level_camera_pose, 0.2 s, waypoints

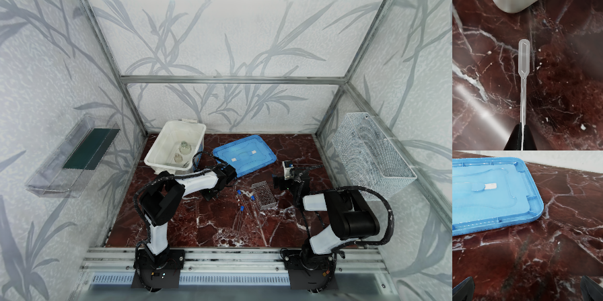R 295 820 523, -15 48 86, 98 -5 20, 95. L -92 841 434, -32 90 29, 71 2 71, 3. Camera 884, 0 77 64, 100 0 0
R574705381485548586598495520095 L477710359468590529571502571003

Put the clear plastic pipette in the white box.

L479693358479590539581493559000
